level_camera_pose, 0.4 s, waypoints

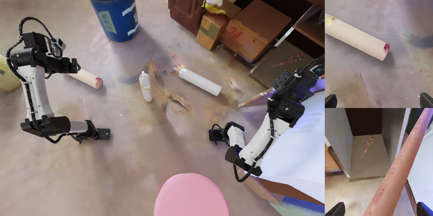R 540 569 309, 73 44 52, 58 0 -81, 80. L -454 662 448, 2 89 45, 100 -2 -1, 94. Camera 974, 0 94 34, 100 0 0
R635642327573544552558500419080 L386666362502589545600498499094

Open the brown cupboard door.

R635641308579553532536502407068
